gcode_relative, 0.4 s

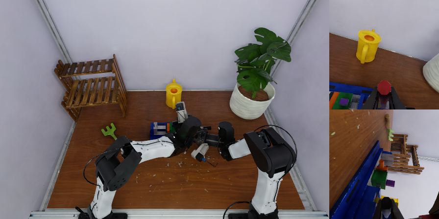R 363 -70 76, 33 91 -24, 0 26 97, 13. L 428 -47 174, 95 -9 -29, 0 -95 32, 16. Camera -108 43 882, 63 1 -78, 0 -100 -1

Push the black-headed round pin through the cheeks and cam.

T1 G91 G1 X0.0 Y0.0 Z0.0 A0.0 B0.0 C0.0 S10.6
T2 G91 G1 X0.0 Y0.0 Z0.0 A0.0 B0.0 C0.0 S13.4
